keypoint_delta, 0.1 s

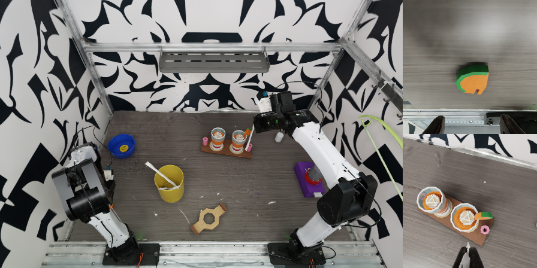R 230 622 578, -26 73 63, 95 6 32, 3. L -381 821 322, 1 92 -39, 100 0 3, 52. Camera 883, 1 77 64, 100 -1 0

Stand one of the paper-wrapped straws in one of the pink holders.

R509509521524495516517493510 L500500500505500500496500500
